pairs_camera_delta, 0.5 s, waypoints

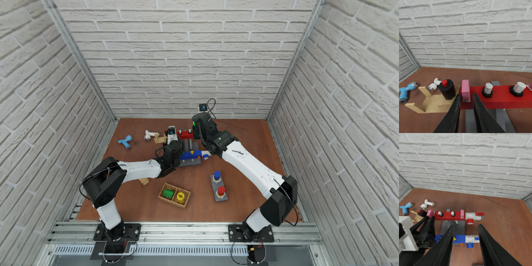R 13 -37 776, -11 -34 93, 99 -10 8, 40. L -142 18 901, -14 -64 76, 99 -8 12, 19. Camera 889, 0 -64 -77

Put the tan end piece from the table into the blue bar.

R: position x=+0 y=+0 z=+0 rotation rx=-0.1 ry=+0.0 rz=+0.0 grip=+1 | L: position x=-36 y=+55 z=-17 rotation rx=-7.1 ry=-3.0 rz=-8.5 grip=-1
